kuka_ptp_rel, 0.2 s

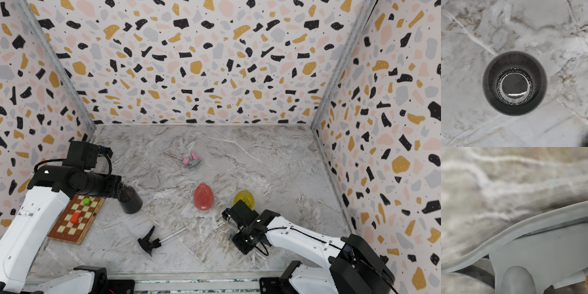R joints 44 70 32 -40 0 -1, 151 -154 21, 16 16 -97, 71 -71 0, 31. L joints -5 67 69 -66 -1 -1, 263 279 211, 44 -3 -90, -9 -100 -1, 60. Camera -129 -60 874, 65 -2 -76, -2 -100 1

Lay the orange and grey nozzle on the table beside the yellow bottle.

R: GRIP(0.0)
L: PTP_REL {A1 -0.03, A2 -0.03, A3 -0.13, A4 0.05, A5 -0.03, A6 -0.03}
L: GRIP(60.5)
